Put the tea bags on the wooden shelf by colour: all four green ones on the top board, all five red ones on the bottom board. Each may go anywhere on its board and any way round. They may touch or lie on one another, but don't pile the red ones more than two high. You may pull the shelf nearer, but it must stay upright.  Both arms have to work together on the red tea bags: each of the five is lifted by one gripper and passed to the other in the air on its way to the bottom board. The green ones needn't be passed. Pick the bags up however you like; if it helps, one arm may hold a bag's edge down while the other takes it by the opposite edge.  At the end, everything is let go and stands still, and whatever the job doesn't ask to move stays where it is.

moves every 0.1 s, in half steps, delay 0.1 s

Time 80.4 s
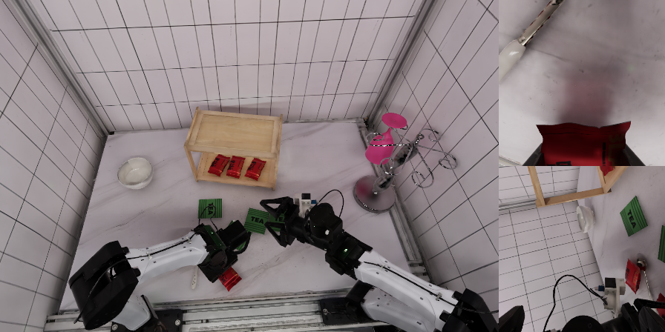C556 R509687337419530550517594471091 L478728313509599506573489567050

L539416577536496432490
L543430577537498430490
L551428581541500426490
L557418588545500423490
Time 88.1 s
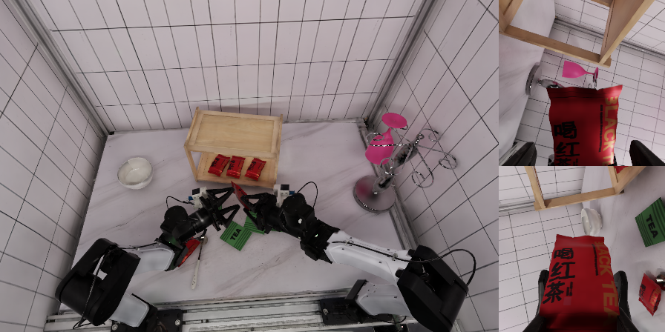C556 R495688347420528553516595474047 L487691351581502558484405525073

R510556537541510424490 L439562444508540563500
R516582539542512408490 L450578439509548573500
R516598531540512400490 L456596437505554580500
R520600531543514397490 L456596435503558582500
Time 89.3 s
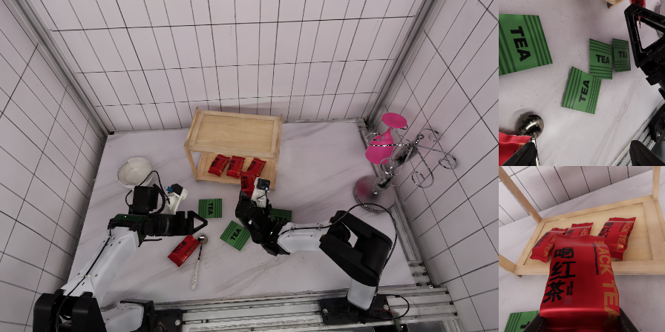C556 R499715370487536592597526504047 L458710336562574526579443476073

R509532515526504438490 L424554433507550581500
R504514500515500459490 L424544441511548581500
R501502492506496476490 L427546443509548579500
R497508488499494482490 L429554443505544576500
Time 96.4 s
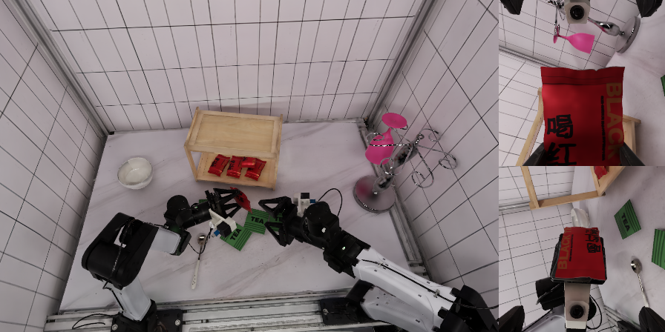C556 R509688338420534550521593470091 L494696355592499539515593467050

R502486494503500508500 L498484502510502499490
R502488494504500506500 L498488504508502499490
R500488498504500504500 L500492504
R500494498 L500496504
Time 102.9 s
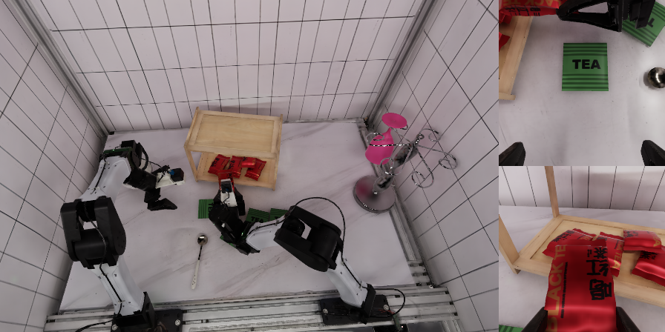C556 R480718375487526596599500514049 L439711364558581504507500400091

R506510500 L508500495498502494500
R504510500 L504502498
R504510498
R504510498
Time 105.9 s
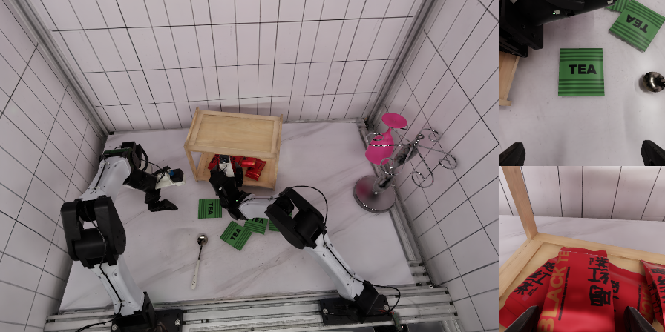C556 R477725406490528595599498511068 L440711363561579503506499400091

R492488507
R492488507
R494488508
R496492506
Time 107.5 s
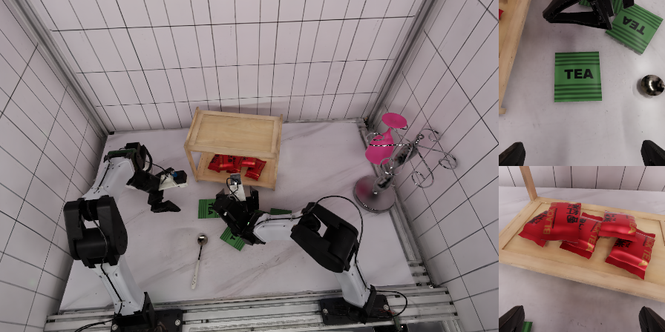C556 R493717372495546589600500506091 L447714360561579496497497400091

R644522373444524502500 L643534427504560500500
R643528369442522500500 L639532429506560498500
R636528374444522500500 L633536430506558498500
R632524382448520501500 L628542434506556498500
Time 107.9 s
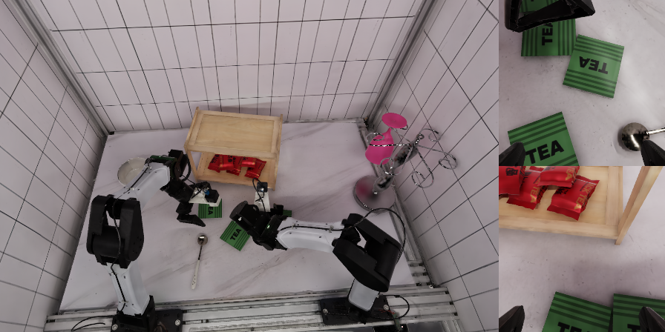C556 R513719355502568574600502496091 L472718348557579477464498407091

R602542412462516498500 L589556450502540500500
R576562439474512494500 L550564467500526500500
R548554465484508493500 L515544487500510500500
R531534480490506495500 L498526498
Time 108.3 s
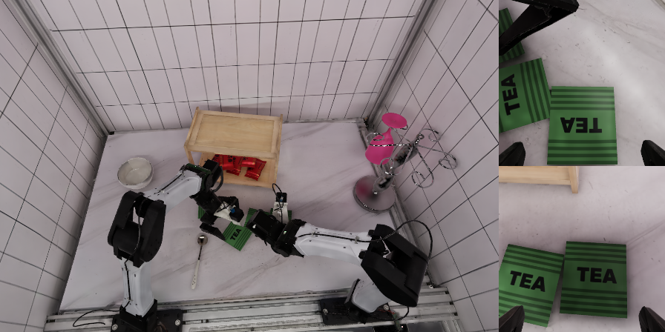C556 R524725345506579561600499491091 L485727341551579466448497415091

R517512491498506500500 L496510500
R514506493 L496504498
R514504493 L496504496
R514504493 L496504494
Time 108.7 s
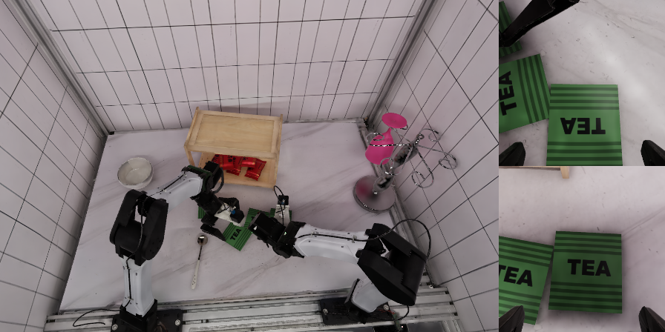C556 R525726345507579560599499490091 L485728341551579467448498415091

R514504493 L496504494
R510500495 L496502496
R506496498
R502492502
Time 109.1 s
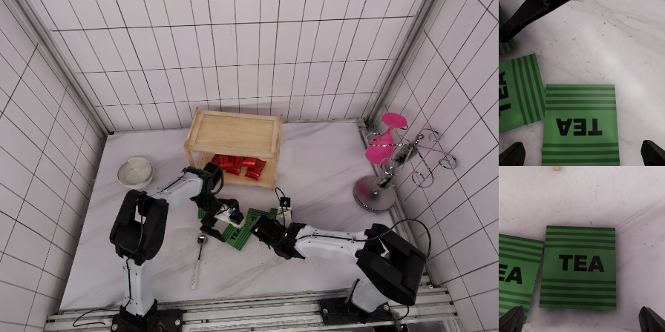C556 R526728344508580559599498489091 L485728340551579466447498415091

R502492502
R502492502
R502494502
R502496502
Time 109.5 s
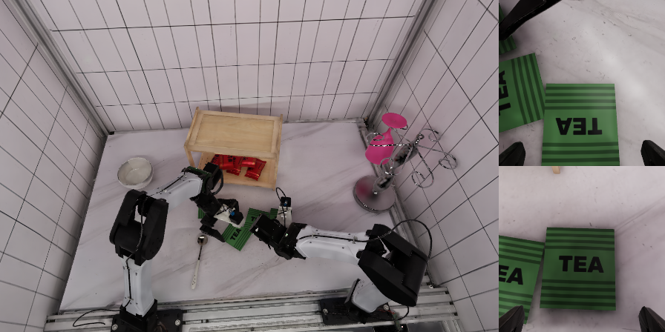C556 R526727344508579560599499488091 L485728340551579466447498415091

hold
hold
hold
R495500522500498500460 L504518504502500498500
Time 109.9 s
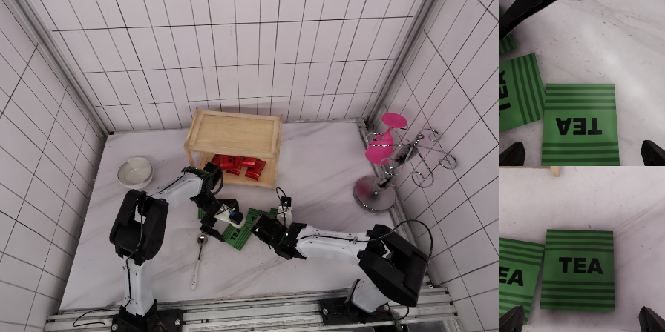C556 R526727344508579561599499488091 L485728340551579466447498415091

R487500545502496502460 L507536508504500498500
R490508561502496502468 L508548506
R488520567500496502488 L506554504
R483534549498494504494 L504554502
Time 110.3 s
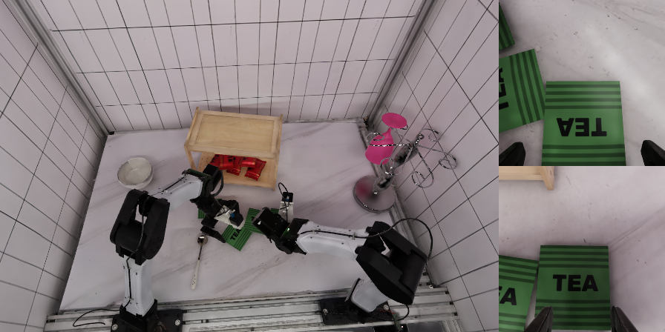C556 R529728351511578561599498486041 L485733341552579468447500415091

R476542533498494506500 L504550500
R475548516498492506500 L504542502498500500500
R482554507496494504500 L504536500
R488546503496494502500 L504536498
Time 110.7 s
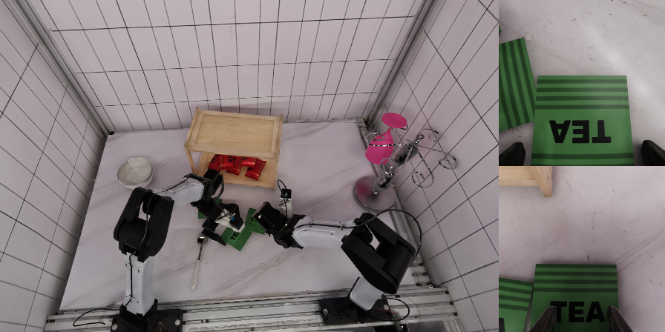C556 R528733354510578562599498486041 L485737341552579468447500415091

R490532501496496502500 L502538496
R501520492496496504500 L502538496496502504472
R511512485496496504500 L500538498496502504472
R524512475496496502500 L498538500498502506484
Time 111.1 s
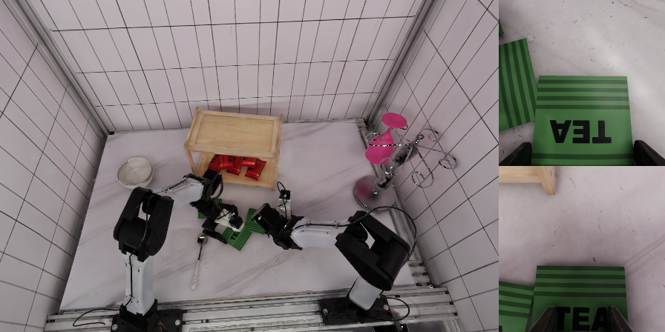C556 R527734355508577564599501487041 L485737341554578467448500415074

R532512466492496499500 L500538498498502506489
R526520474490496497500 L502496502500502506490
R515526481488496495500 L500454506500498506490
R505494490490496497500 L493410518500478506490
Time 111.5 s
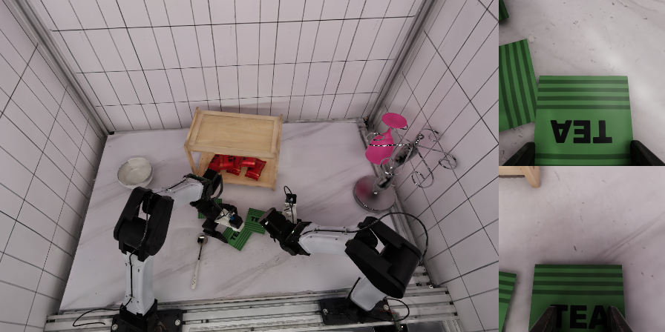C556 R531734352508577564599501486041 L485736341553578467448500415073

R501462492492496499500 L486370523498458502490
R491442491494498502540 L478354537500434498490
R472428496498500506540 L469360552498416496490
R478464493496500502532 L463380554494406494490
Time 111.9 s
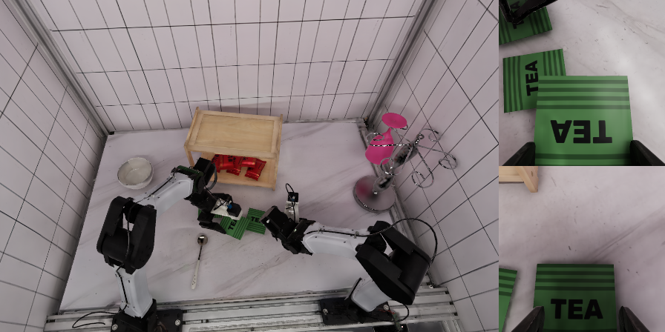C556 R531726351508577563599501486080 L481716347559579485471504405072

R495504484490500495512 L463398552490402493490
R505520482490498493506 L464396558495400492490
R503516488492498495500 L464384568499398492490
R499514492494498498500 L461380572503398490490
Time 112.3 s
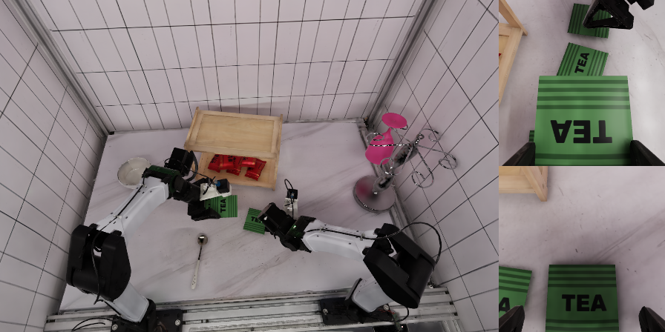C556 R531725350509578562599500485091 L475700353561578512517501402072

R499514492494498498500 L455378573503396490490
R496514494 L453382577503396490490
R496514494 L451384581505394492490
R496514494 L449384579505394492490
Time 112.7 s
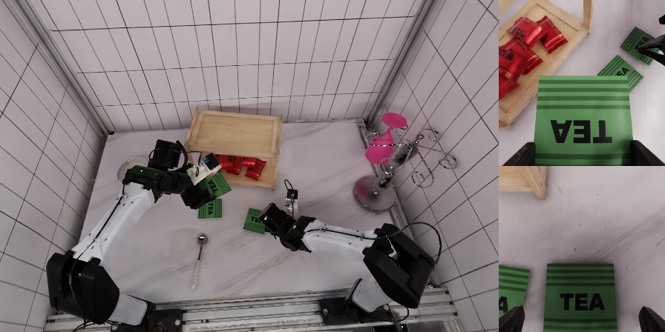C556 R531725350510578562599499485091 L468685361550578538561500421072

R496512494 L447382571506394492490
R496508496 L462390586509406491490
R496504496 L480408601509416491490
R498502498 L504458623504444494490
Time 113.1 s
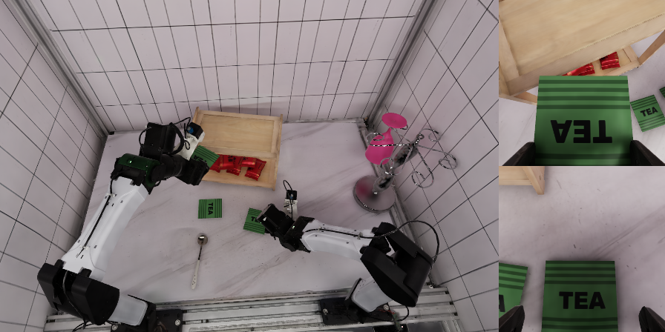C556 R531727349510579560599498486091 L462667374529574560590501456072

L524500630500466496490
L534524626500482500490
L540524625502490500490
L541516613506494498490
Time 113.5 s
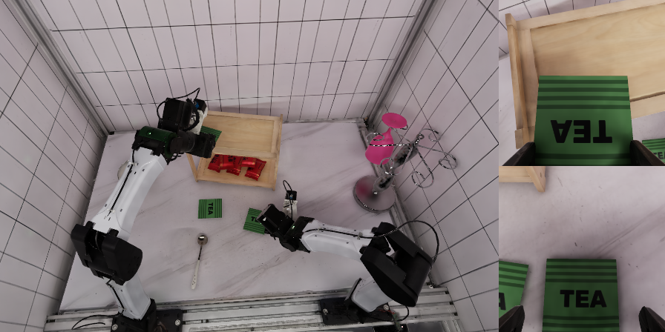C556 R531727349509579560599499486091 L466671394522577560594499467072

L539514605506496498490
L526506566506496498490
L518498535506496498490
L509494511
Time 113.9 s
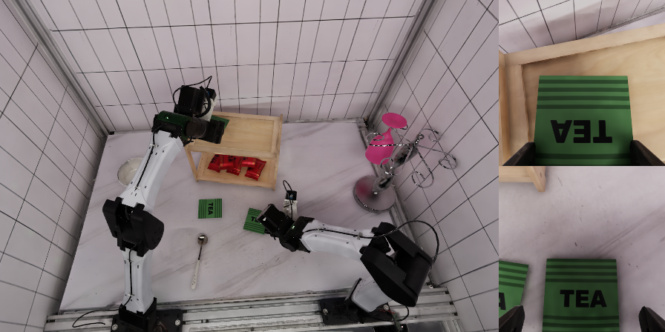C556 R531727349509579560599499486091 L470676405521577560595499467072

L509484511506496498490
L509482511508496499490
L509482513508498499490
L509488513508498499490
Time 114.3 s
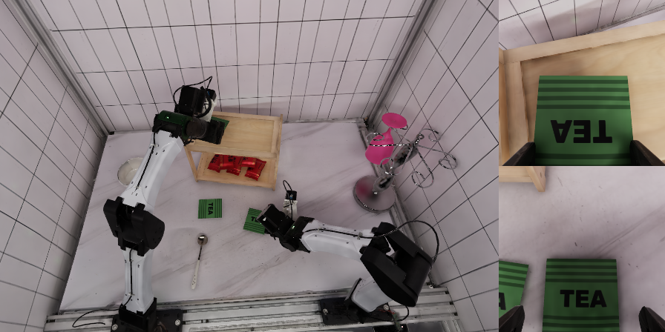C556 R531727349509579560599499486091 L470675405521577560595499468072

L507490512506498498490
L503494512
L503496510
L502502506
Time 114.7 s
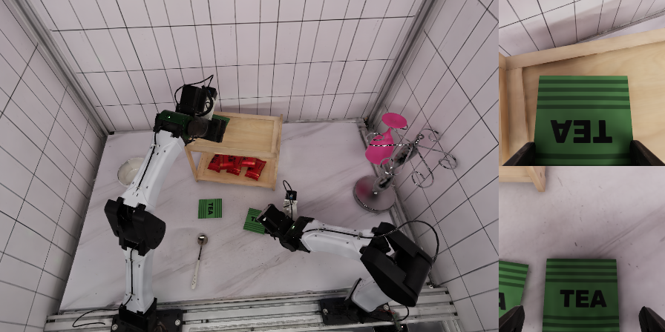C556 R531727349509579560599499486091 L471673406521575563595500469072

L502502504
hold
hold
hold
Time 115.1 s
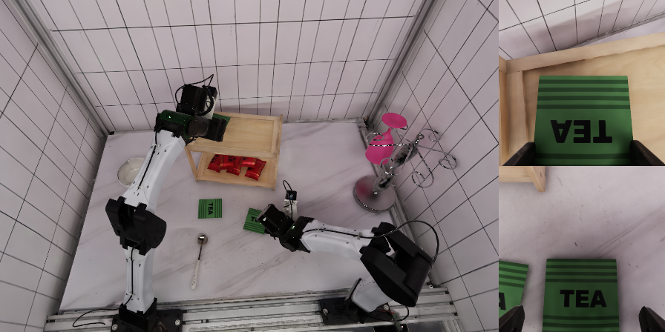C556 R531727349509579560599499486091 L471674407521575563595500469072

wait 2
R496518504502500502500 L502502500506502498490
R494536506504498504500 L504506500510502497490
R494548504 L503532492506502498490
R494546506504500504500 L501530486506502498490
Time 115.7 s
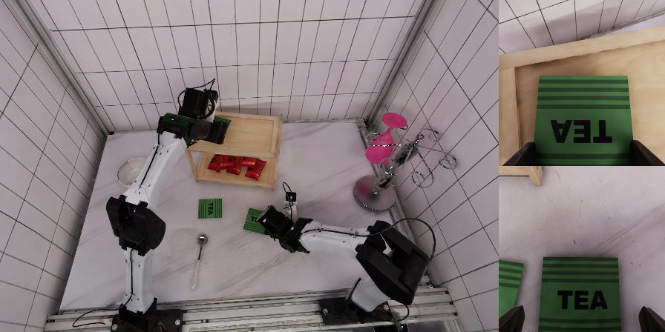C556 R532732348510580559599497486091 L471682407520577561595500469072

R489534509504500504500 L503506492508502497520
R487526509506500506500 L502500496506500496520
R492522505504498504500 L502500496502500498514
R500526500 L501500492
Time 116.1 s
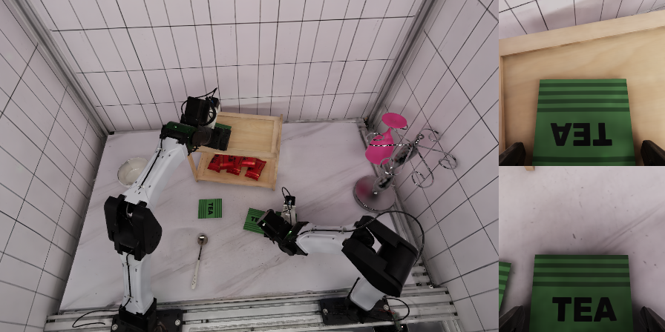C556 R531736350509578561599499486091 L471683407520575563595500469091

R502528494 L494466474
R503532490494498500500 L489434457502502498500
R503532486490498499472 L475418416
R503532484488498499472 L463406381506504496500
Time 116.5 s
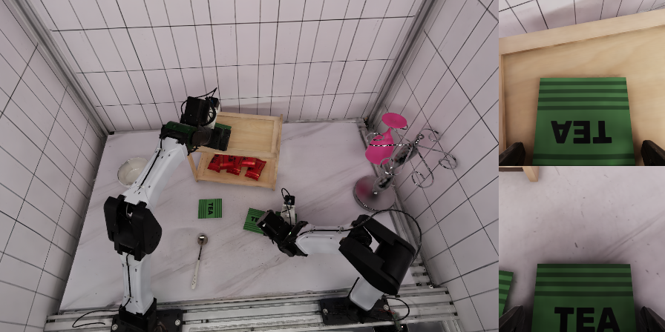C556 R530736352510575565599499485079 L470681405520575562595500469091

R505532480488498499485 L459440357506514500500
R503532478486496499489 L461486355504524504500
R503494478486496499490 L479568390497542510500
R503458480486496499490 L497628426493556516500
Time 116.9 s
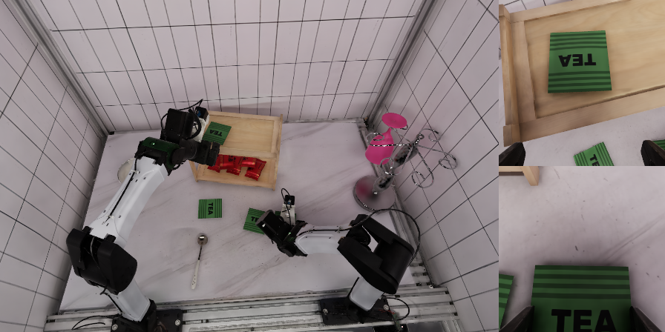C556 R530736352510575565599499485073 L465677382524575561592502461091

R495406488488490499490 L505650448493574514500
R486358503494486500490 L505644450495588510500
R466328530504478502490 L507608456502596500500
R463330542506472498490 L509592456504602494500
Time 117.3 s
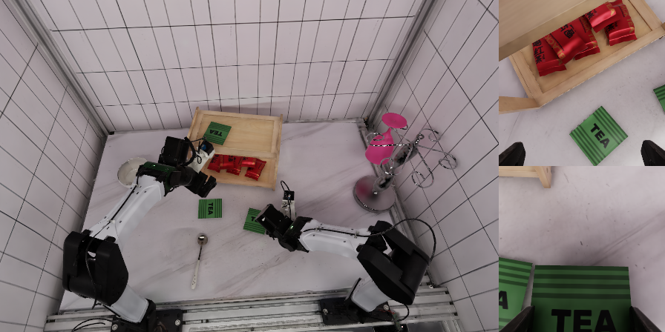C556 R527720351505579561600501492073 L462702373536583543573503432091

R469344542505470492490 L513578461505604492500
R469350540503468490490 L513570459505604490500
R467342540505466492490 L513570455503600488500
R465340540504466494490 L511566455501594486500
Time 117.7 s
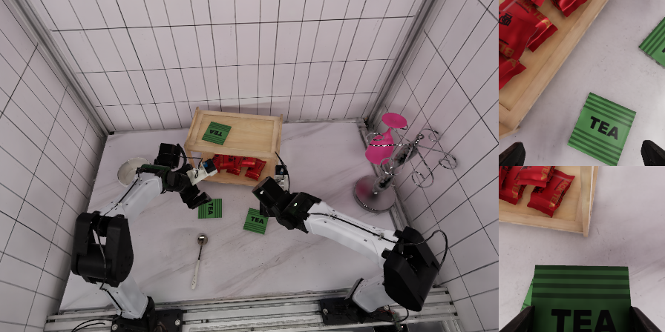C556 R520696359496577563600501505073 L462716370552583522536502407091

R465346542505466492490 L507566454497568488500
R465352542505464492490 L505568452491546489500
R464378562506470494490 L507542456491526489500
R463400582508474497490 L506520462491516489500
